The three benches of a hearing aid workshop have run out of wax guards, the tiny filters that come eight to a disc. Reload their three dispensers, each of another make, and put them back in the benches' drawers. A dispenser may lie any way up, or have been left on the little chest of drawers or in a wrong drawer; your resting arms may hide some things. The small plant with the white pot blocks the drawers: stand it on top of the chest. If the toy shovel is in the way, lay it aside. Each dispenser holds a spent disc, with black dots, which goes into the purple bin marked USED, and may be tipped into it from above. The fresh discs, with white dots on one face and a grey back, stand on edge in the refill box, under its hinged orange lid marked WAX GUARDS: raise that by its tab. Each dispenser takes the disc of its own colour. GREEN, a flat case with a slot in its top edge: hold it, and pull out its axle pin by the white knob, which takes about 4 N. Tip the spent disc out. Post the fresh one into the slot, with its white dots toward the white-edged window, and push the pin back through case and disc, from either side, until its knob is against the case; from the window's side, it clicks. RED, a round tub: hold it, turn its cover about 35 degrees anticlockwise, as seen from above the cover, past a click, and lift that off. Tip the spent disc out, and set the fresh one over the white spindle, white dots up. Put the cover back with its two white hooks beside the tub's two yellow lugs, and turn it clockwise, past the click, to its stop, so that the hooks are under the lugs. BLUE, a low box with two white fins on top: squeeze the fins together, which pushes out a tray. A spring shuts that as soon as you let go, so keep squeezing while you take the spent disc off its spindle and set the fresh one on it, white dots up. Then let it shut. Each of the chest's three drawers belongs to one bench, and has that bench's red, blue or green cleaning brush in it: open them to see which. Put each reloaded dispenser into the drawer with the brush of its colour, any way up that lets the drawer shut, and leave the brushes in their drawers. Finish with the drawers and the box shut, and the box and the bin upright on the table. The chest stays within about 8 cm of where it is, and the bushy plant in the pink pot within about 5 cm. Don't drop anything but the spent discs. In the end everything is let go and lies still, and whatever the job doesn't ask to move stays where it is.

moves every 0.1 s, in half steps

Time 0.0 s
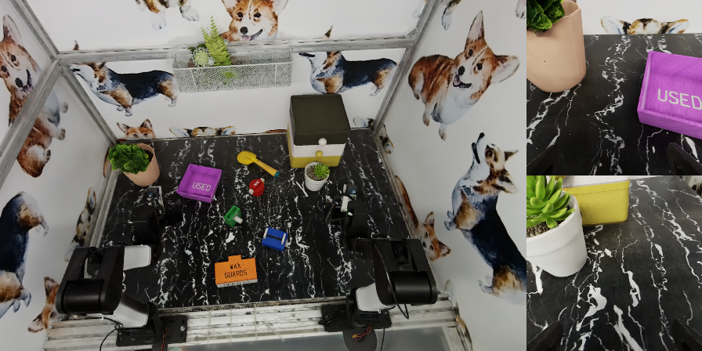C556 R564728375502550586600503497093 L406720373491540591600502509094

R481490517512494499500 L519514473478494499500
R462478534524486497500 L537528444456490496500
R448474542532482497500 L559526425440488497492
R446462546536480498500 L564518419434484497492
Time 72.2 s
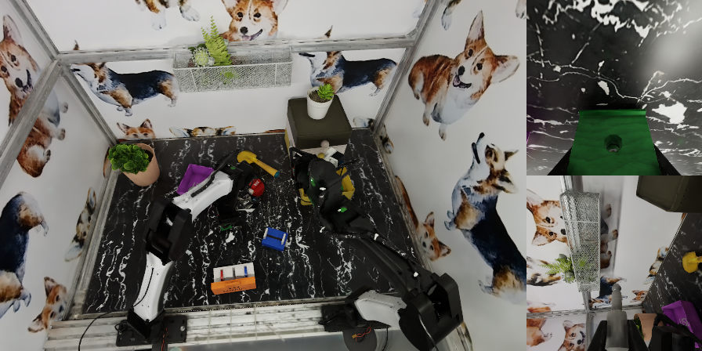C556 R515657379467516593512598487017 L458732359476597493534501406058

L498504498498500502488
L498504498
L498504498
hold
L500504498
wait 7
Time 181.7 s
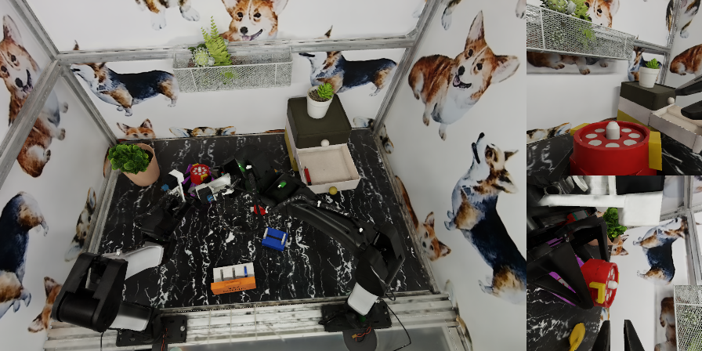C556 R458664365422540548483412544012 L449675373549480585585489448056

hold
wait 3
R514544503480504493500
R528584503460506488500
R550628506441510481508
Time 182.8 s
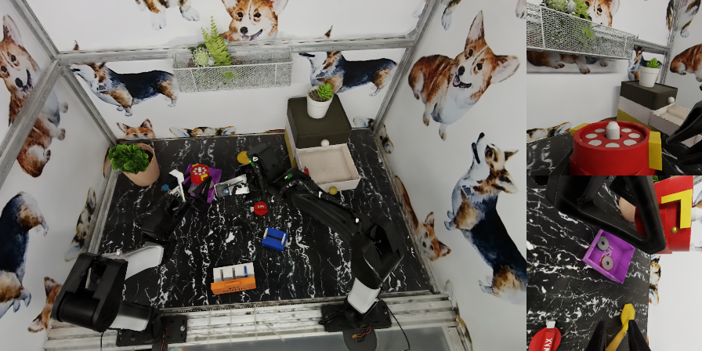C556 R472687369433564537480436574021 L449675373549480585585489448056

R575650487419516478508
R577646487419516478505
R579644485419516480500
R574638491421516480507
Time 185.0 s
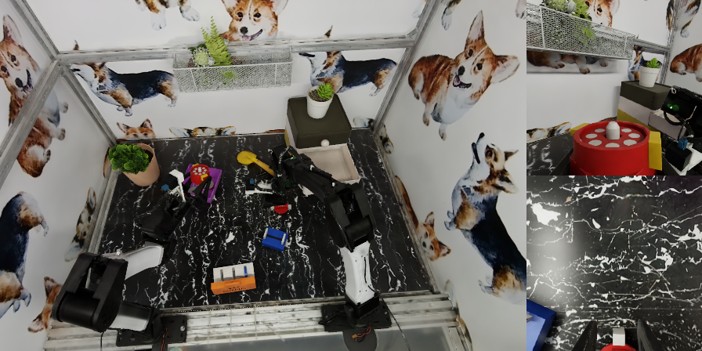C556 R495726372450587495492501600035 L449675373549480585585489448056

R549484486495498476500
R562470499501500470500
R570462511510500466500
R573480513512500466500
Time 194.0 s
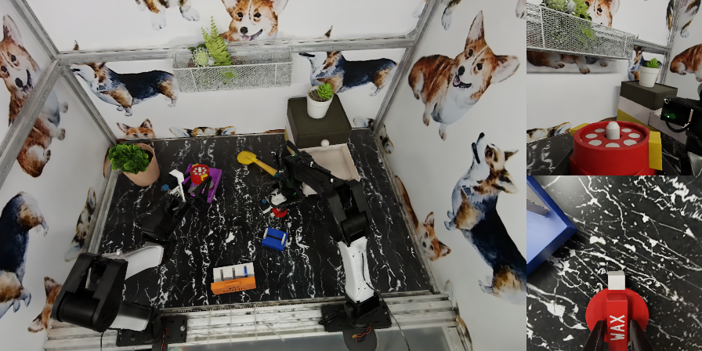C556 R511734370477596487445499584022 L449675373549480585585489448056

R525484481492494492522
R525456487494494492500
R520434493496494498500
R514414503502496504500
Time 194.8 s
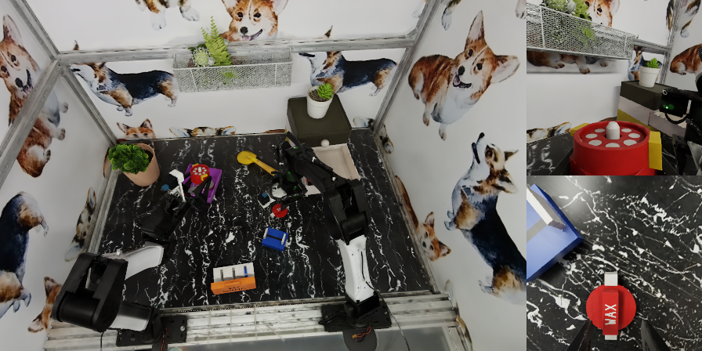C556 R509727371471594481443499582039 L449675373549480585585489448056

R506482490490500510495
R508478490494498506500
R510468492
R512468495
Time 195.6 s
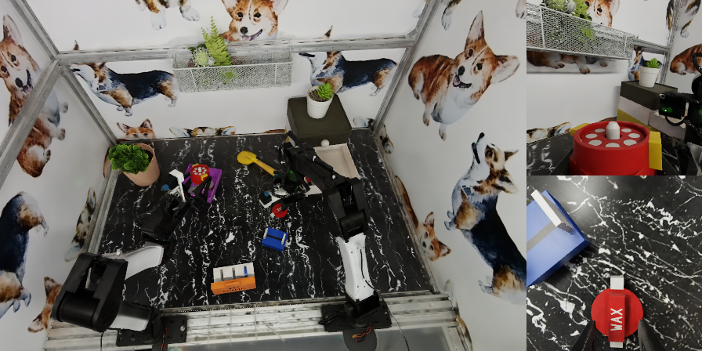C556 R510728369469592476443503582036 L449675373549480585585489448056

R502474500
R500478502
R500482502
R500490502
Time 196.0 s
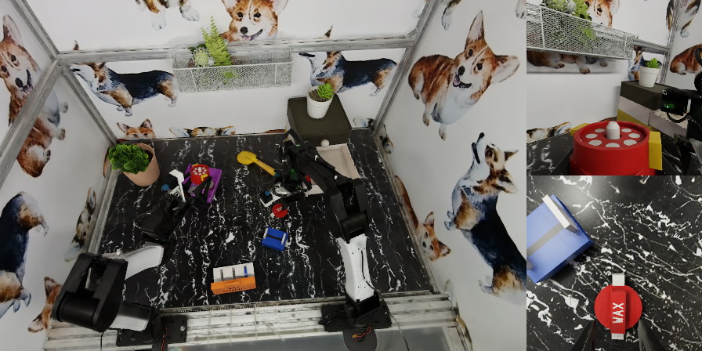C556 R510725369469592477442501582036 L449675373549480585585489448056

R498496502
hold
R500504502
R500504502
R500504502
R500504502
R500504502
R500504502
R500504502
R500504502
R496522508504502502500
R489540516506504504500
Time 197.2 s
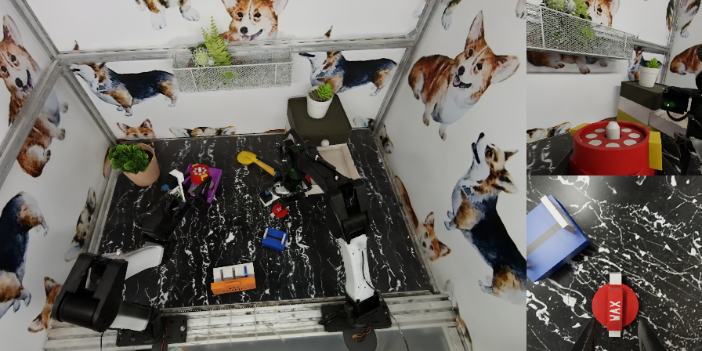C556 R510725370468592478442499582036 L449675373549480585585489448056

R496556504502506504500
R500562490496506502500
R503546488494504500500
R500526496
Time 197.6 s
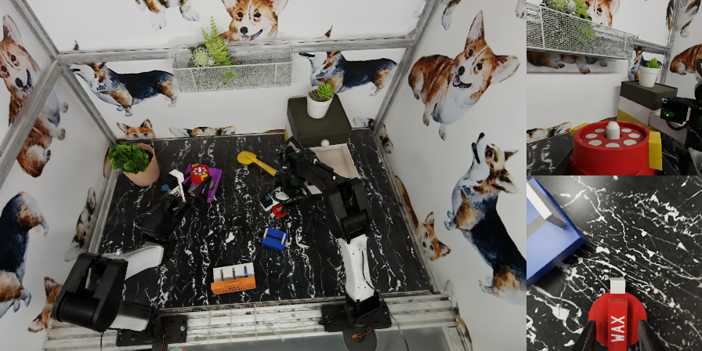C556 R510732369467592479443499582036 L449675373549480585585489448056

R498514500
R500514496
R500514494
R500514494494504500500
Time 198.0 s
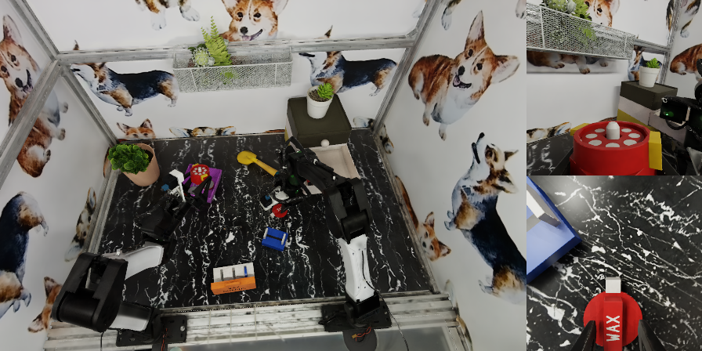C556 R510732370466592480443497582036 L449675373549480585585489448056

R502514494494504500470
R502512492494502500470
R502512494496502498486
R502512494496500498492
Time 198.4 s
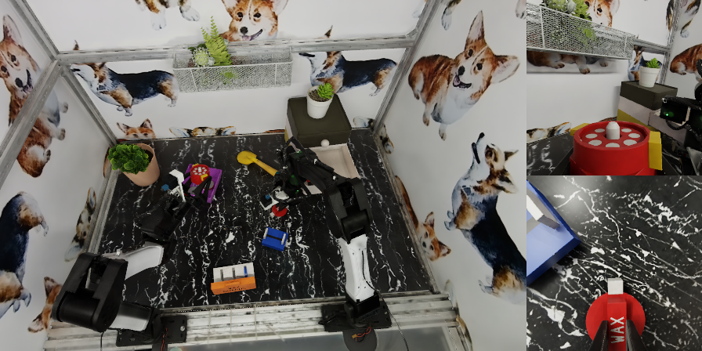C556 R509732370465592480444497583015 L449675373549480585585489448056

R502512494496500498492
R502512494496500498492
R502512494
R502512494
R502510494
R502510494
R502510494
R502510494
R502510494
R502510494
R504510494
R504510494
R502510494
R502510494
R502510494
R505468486494502498490 L523500487506510506490
R505426480490506498490 L543498474511518513490
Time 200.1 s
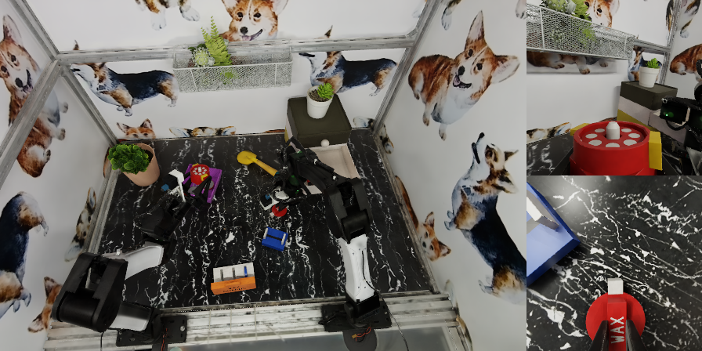C556 R510732369466591478445499584015 L449675372550480584584490447056

R496390492490520506490 L574506459515530521490
R483358517495532518490 L600518446515540525490
R483346529495552526490 L615528439515546529490
R491342526491568530490 L619536437513548531490
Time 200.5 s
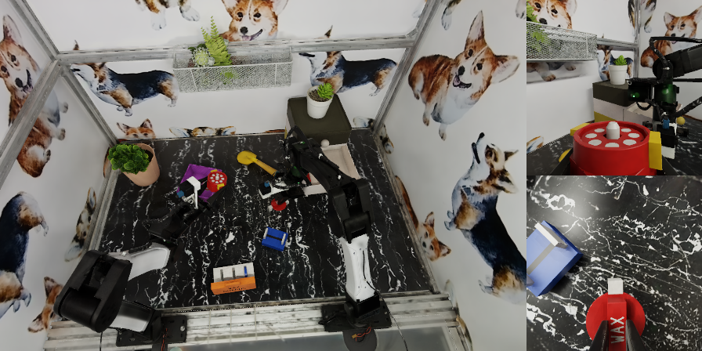C556 R509720371458588479460503592015 L465675364568480570572502431056

R494328508487574527490 L615530441513546529490
R492310496487574525490 L611522445515542525490
R489302485489568522490 L588514462511532519490
R493302482491562520490 L567516473507524514490
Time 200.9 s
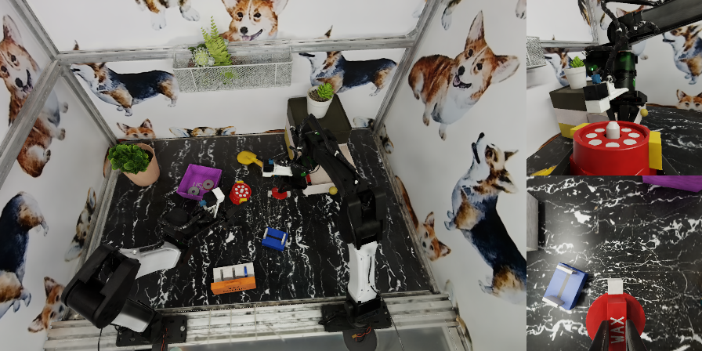C556 R508703372447584487491510599015 L481676356582482554556514418056

R493304470491558518490 L537516488503514512490
R496306462491554516490 L518518497500506510490
R494308450493554514490 L506518502498502508490
R493310442495554514490 L504516504496500506490
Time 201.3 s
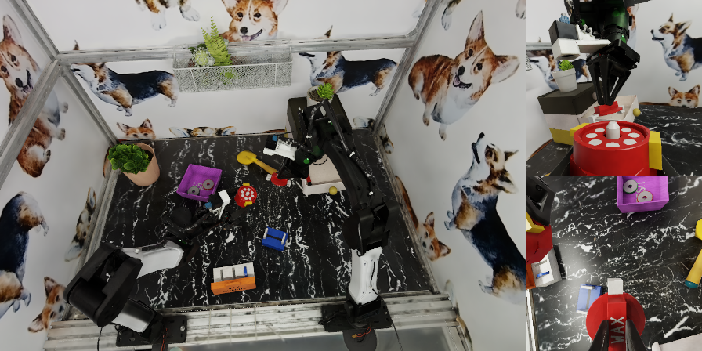C556 R507677370440580500522517596015 L485676354586483548551518416056

R487314441501556516490 L504514504
R480318447507560518490 L504514504
R470354445507560514490 L502512504
R463388440503558512490 L502508504
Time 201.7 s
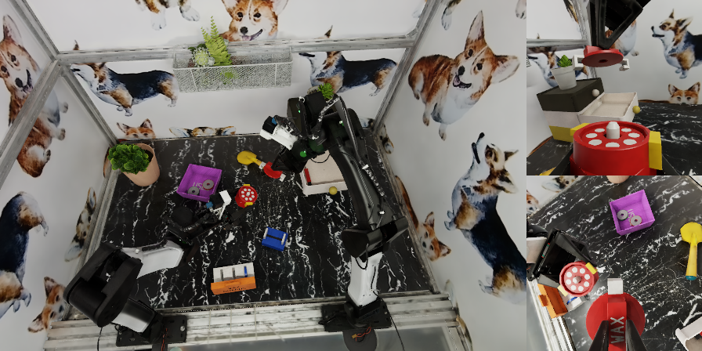C556 R501657361438577513544521587015 L485677354586485548551517415056

R453430442504548510490 L502506502
R446454458508538510490
R455482482512528509490
R464494504518522511490
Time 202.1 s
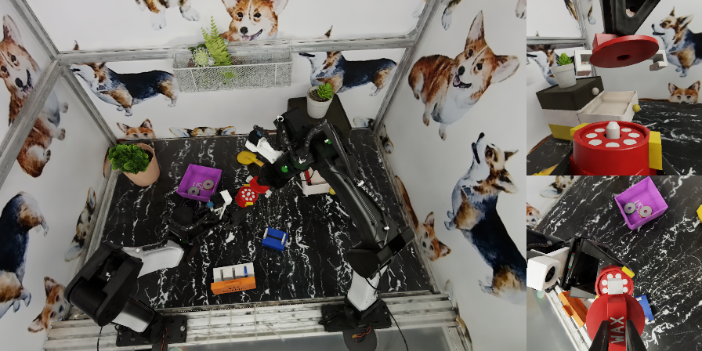C556 R492660351442580514556527578015 L485678354586486549551517415056

R479502513520516509490
R485496511522510509490
R487464511525504513490
R491442512529502515490
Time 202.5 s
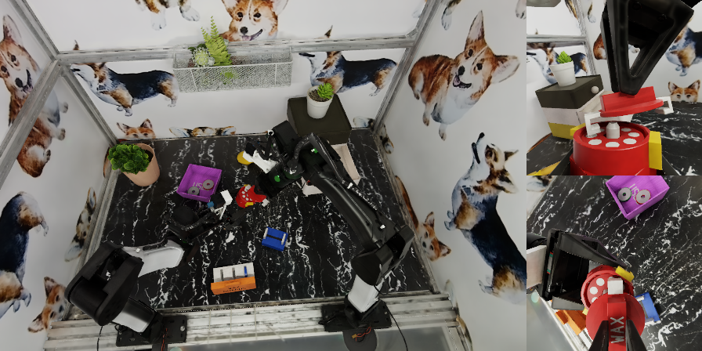C556 R490670351446583513561528574015 L485679355586487549550517415056

R494432510529502515490 L500494500
R496432508527502515490 L498494500
R498432508527502513490 L500494500
R498434508527502513490 L500494498
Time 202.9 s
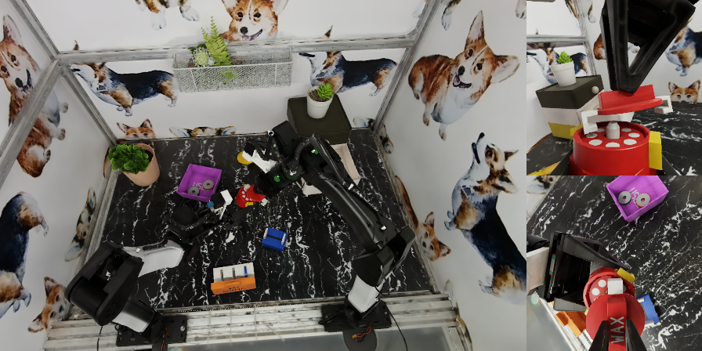C556 R490668351445582515561527575015 L485679355586486549551517415056

R498438508525500513490 L500494498
R498452506518500509490 L498496500
R498474506510500504490 L500496500
R498496504
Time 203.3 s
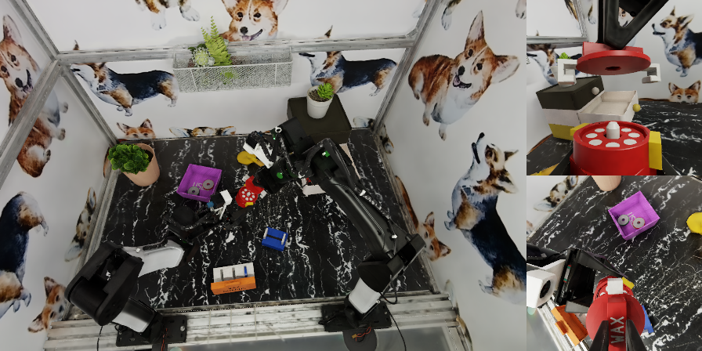C556 R490660352440576524560522577015 L485678355586486549551517415056

R500510502
R500512498
R500512498
R500510498
R500510498
R500510498
R500510498
R500508500
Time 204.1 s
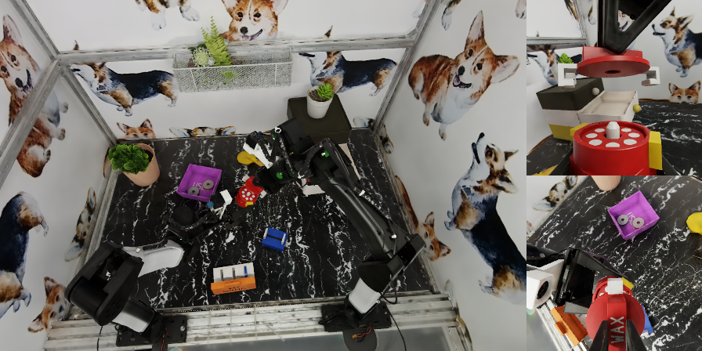C556 R490660353440577524560522577015 L485678355586486549551517415056

R500506500
R500504500
R500504500
R500504500
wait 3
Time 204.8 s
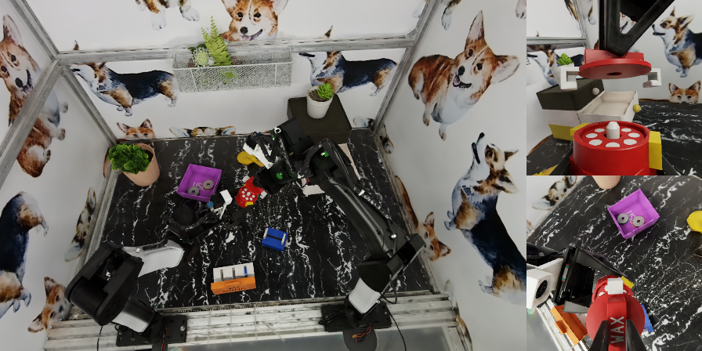C556 R490661352441577523560523577015 L485678355586486549551517415056

hold
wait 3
R492500506504502504490
R485502511508504508490
R481510511510504508490
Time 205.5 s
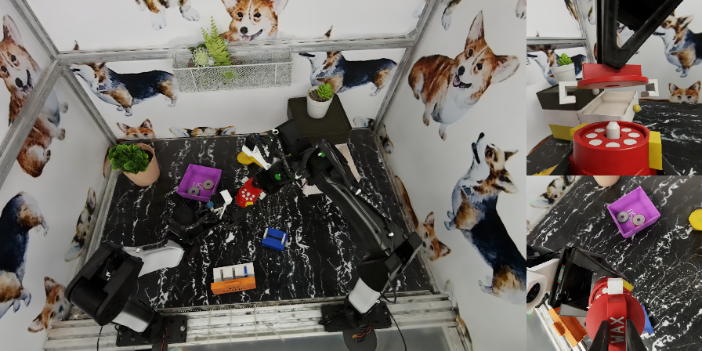C556 R489665353441578522560523577015 L485678355586486549551517415056

R482506505512504511490
R488496497512504511490
R492490492512504511490
R494486494508504508490
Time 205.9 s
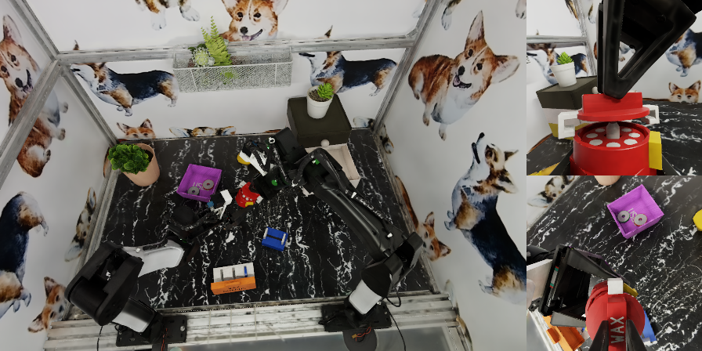C556 R487668353440577524559522578015 L485679355586486549551517415056

R498486496506504506490
R502484498504506504490
R502482500504506504490
R502482500504504504490
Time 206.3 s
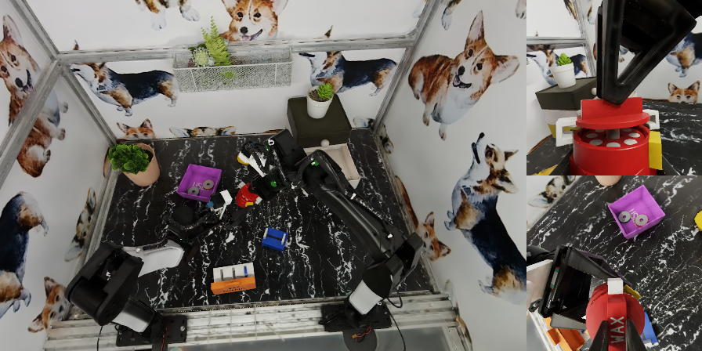C556 R486669352440576524559522578015 L485678354586486548550517415056

R504482500504504504490
R502482500506504504490
R502484500506504504490
R502486498
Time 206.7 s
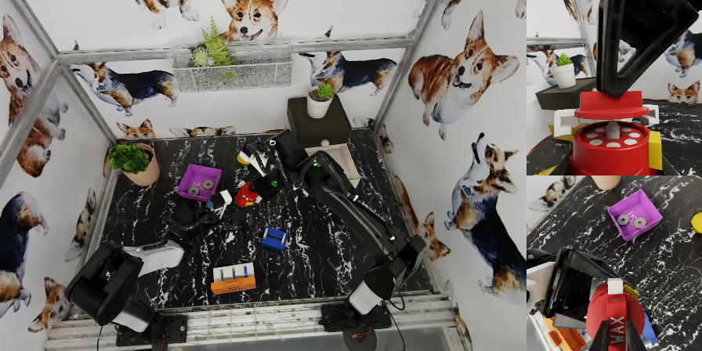C556 R487667352439575526560522577015 L485678354586485548550517415056

R500494500
hold
R498506502
R498506502
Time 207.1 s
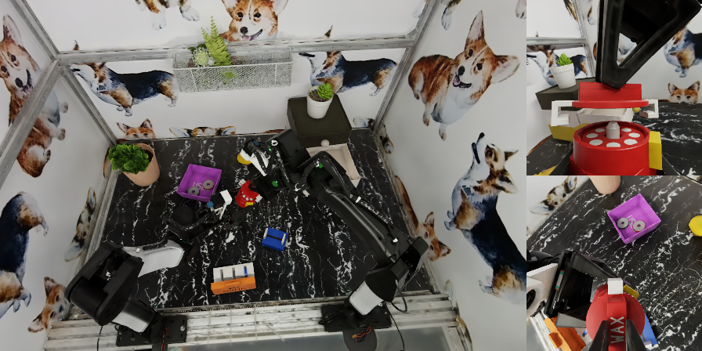C556 R487666352439574527560521577015 L485678354586485548550517415056

R500506500
R500506500
R500506500
R498502500
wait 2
R496506500498498498490
R494512500
R492518500496498496490
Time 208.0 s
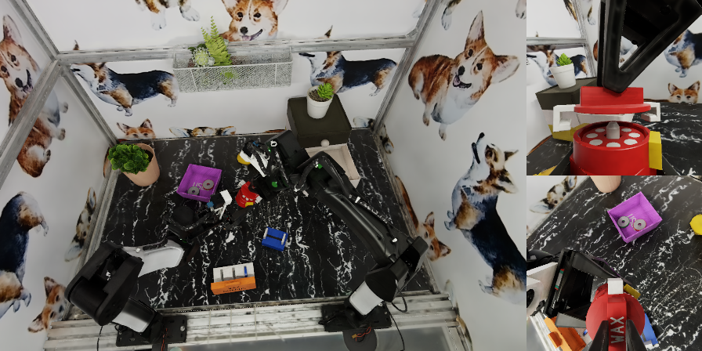C556 R486667352439574527560521577015 L485678354586485548550517415056

R490524502494498496490
R490528504492498494490
R490532504492498494490
R494526502494498496490
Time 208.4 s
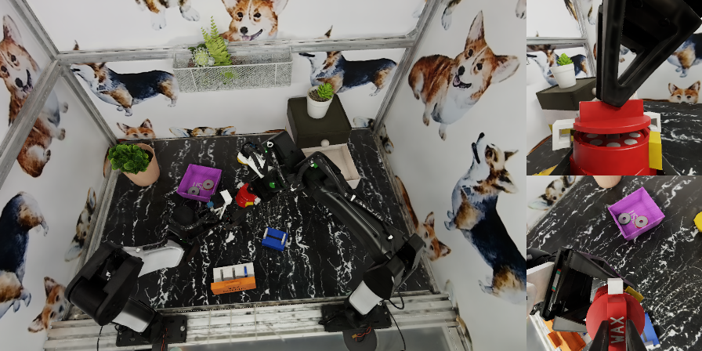C556 R485669352440576525560522577015 L485678354586486549550517415056

R496518500496498496490
R498512502
R496510502
R496510502
R498510502
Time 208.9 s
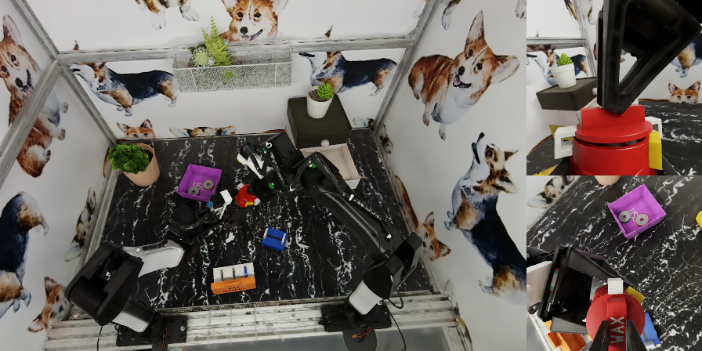C556 R485670352440576524560522577015 L485678355586486549551517415056

R498508502
R498506500
R498504500
L500496498
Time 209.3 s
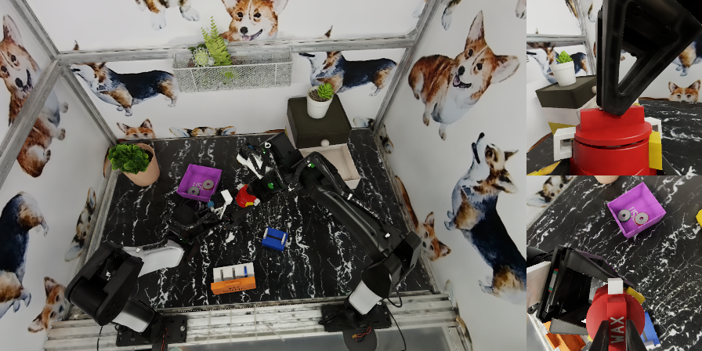C556 R485671352441577524560522577015 L485679355586487549551516415056

L500494498
L500494496
L500494496
R504502500496506500514 L500494498
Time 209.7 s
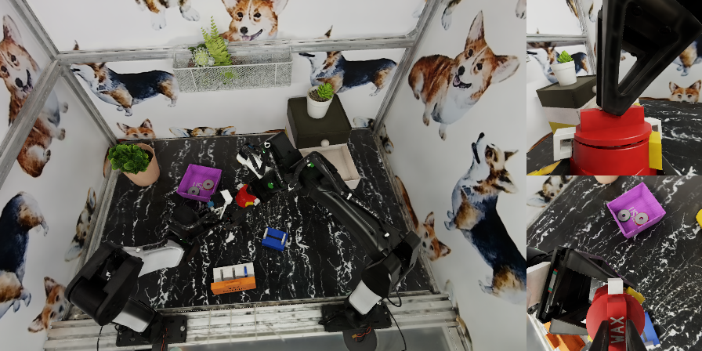C556 R485671352441577524560522577016 L485679355586487549551516416056

R508504504492514500500 L500494498
R510502502488526497500 L500494498
R510494498484538497488
R512492499482550497488
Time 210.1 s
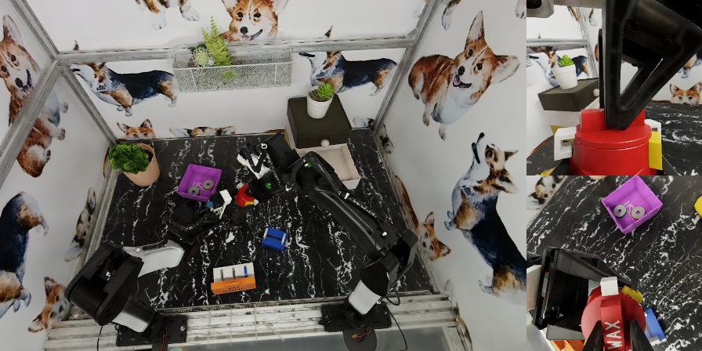C556 R485672352444579525567525570020 L485678355586485549551517416056

R516492503482558497493 L500504500
R520500507480562497500 L500504500
R520502509480564497500 L500506502
R520502507478566497500 L500506502
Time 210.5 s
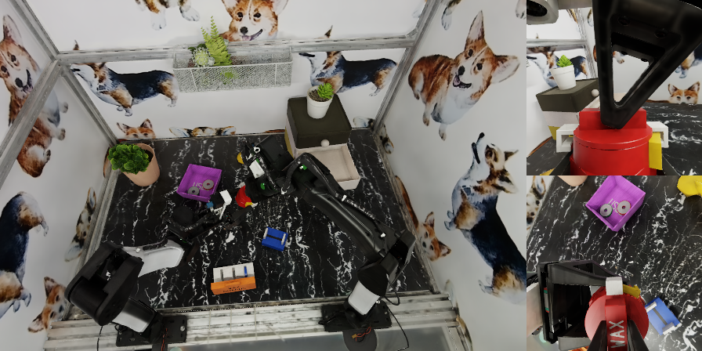C556 R484672351452583530582530550017 L485678354586485548550518415056

R520504505478566497500 L498504502
R520502505480566497500 L498504502
R518502503480564495500
R512496505486554497500
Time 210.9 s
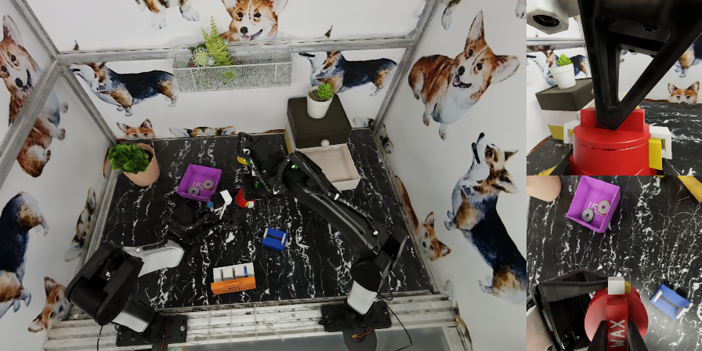C556 R484672351462587533592531523017 L485678354586485548550517415056

R504492506490544500500
R502490506496526502500
R496486508500514506500
R496488506504504506493
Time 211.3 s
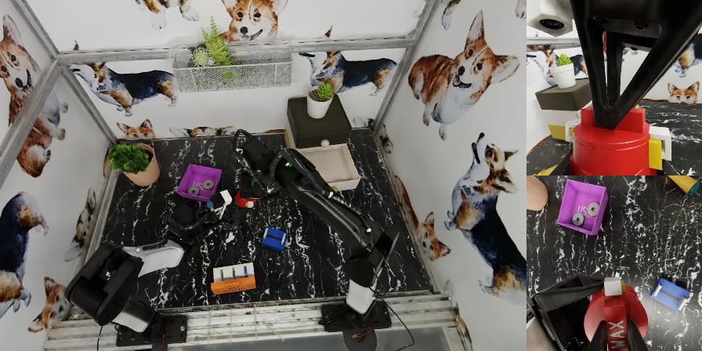C556 R484672352467588534595530513017 L485678354586486548550517415056

R496488506506498508493
R500490506508496506490
R504492506508494506490
R506490504508496506491
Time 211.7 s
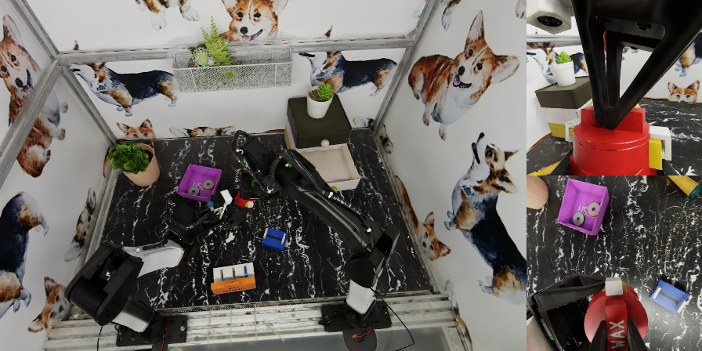C556 R484673352467588534594529516016 L485679355586487549550516415056

R504488504506500506490 L500494498
R506486504504502506490 L500494498
R506486504504502506490 L500494498
R506486504504502506490 L500494498
R504486502504502506490 L500494498
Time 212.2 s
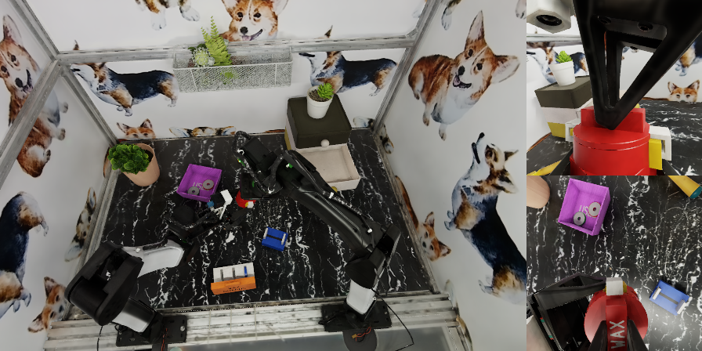C556 R484673352466588534594529517016 L485679355586487549550516415056

R502486502504502506490 L500494498
R502486500504500506490 L500494498
R502488500
R502492500
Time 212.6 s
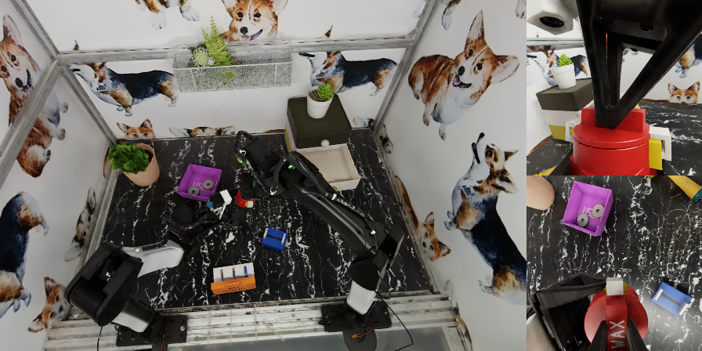C556 R484672352464587535593531518016 L485678354586485548550517415056

R502494502
L500506502
L500508502
L500506502
L502504496500504500521
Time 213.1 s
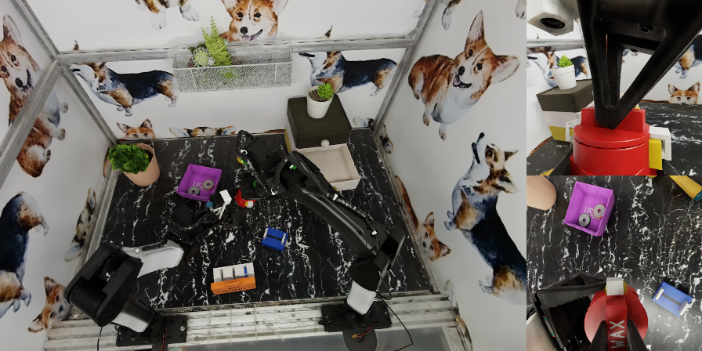C556 R484671352463586535593532518016 L485677354586485548550517415056

L504500492500506500521
L473496477502504498515
L444498463502504498500
R500496506502504500490 L428522455492506504500
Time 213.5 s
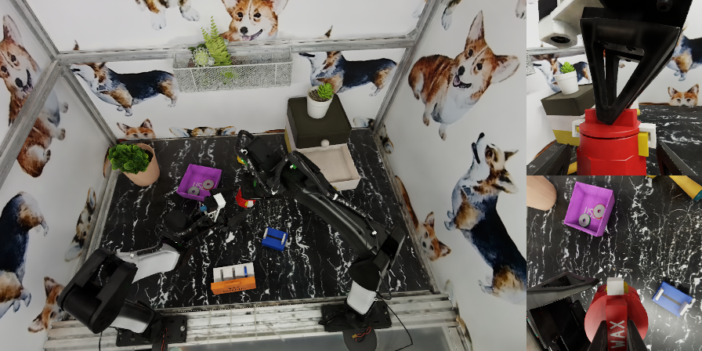C556 R484671352463586535593532518016 L480675351586481548551521417075

R499494512506508502490 L430548459480508509500
R497514520506516498490 L439534467472514509500
R497534528506522492490 L443516473468518509500
R497580530505528482490 L431472481472516503500
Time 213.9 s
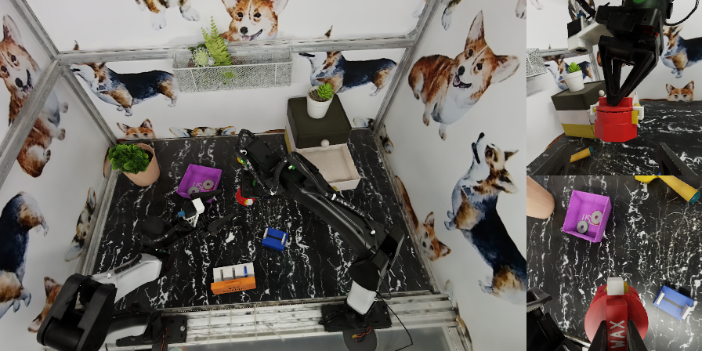C556 R484672354465585538594533514016 L470673347586483548550521416075

R495618530501534472490 L423450481474516501500
R489648530498536466490 L418434488478512501500
R485660531498538462490 L416428494482508501500
R486660535500538464490 L432450499480506501500
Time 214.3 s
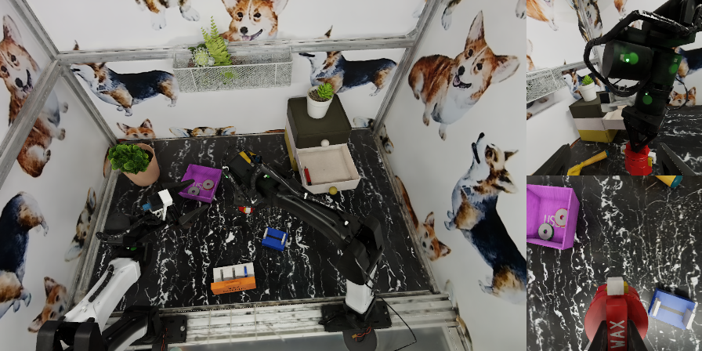C556 R482694357485591539598517497016 L453655345586480548552526418075

R486654533502536464490 L444468505478504499500
R487642531503530470490 L472498505476506499500
R485632525503522474490 L488512505476506497500
R497608516503514480490 L498518504478508497500
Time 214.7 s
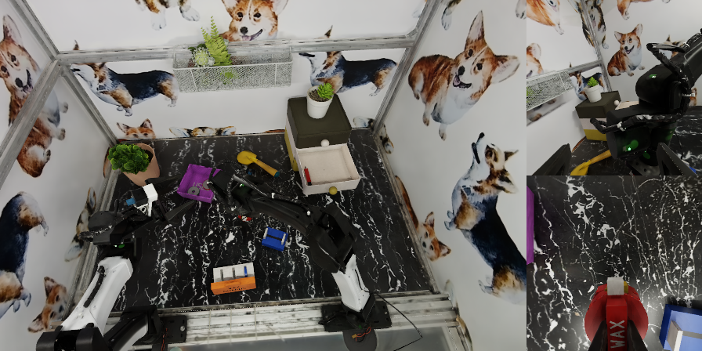C556 R479716361501592538599505484016 L448651345586481548551525418075

R508590504503510482490 L498518506478506497500
R518572497503506484490 L496516508480504497500
R520562493501504482490 L496516510482502497500
R518548493501502484490 L496514510484502497500
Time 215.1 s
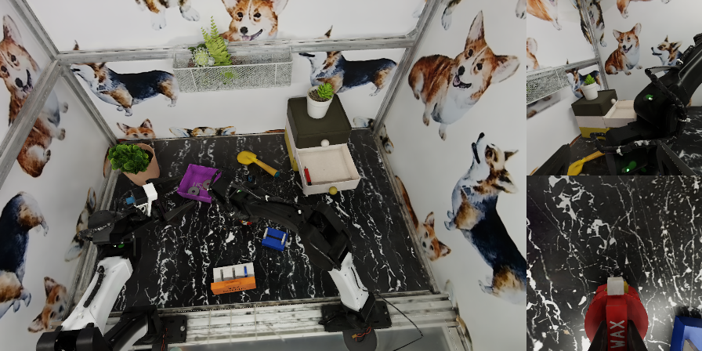C556 R479724362504592538598503481016 L448652345586483547550521416075

R516536495501500484490 L498510508488502499500
R516530493501500484490 L498508506492500500500
R516526493501500484490 L500506504
R518526493499500484490 L500504502
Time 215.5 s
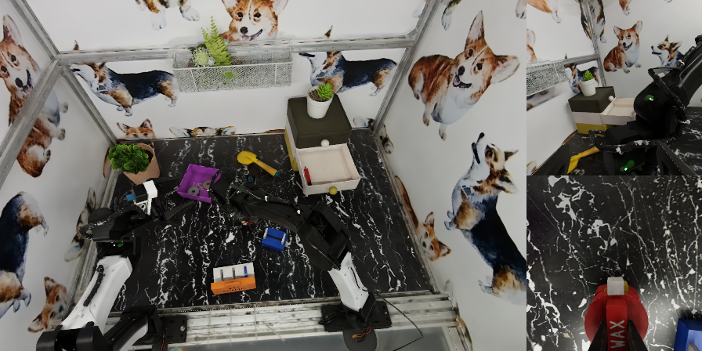C556 R479724362504592539598504481016 L447653345587485548550517415075

R518528491499500484490
R518526491499500486490
R514520491499500488490
R510508494498500492490
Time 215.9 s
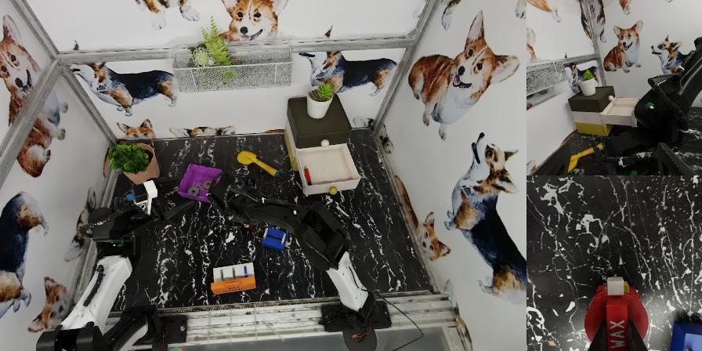C556 R481728361509592539598498482016 L447653345587485548550517415075

R506500498
hold
hold
hold
hold
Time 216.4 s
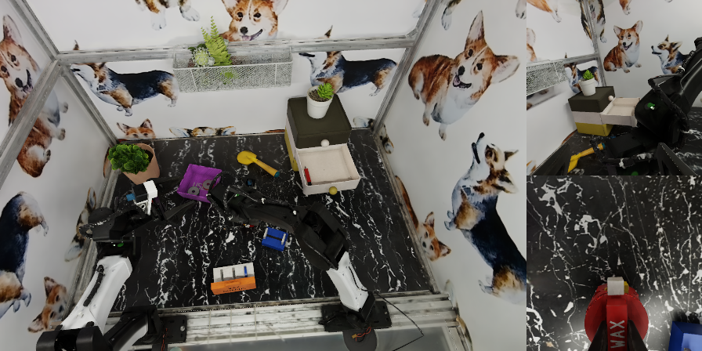C556 R481728361510591539598497482016 L447653345587485548550517415075

R506502496496502498530
R514502491494504494530
R509460488498502498521
R497414488504498506500
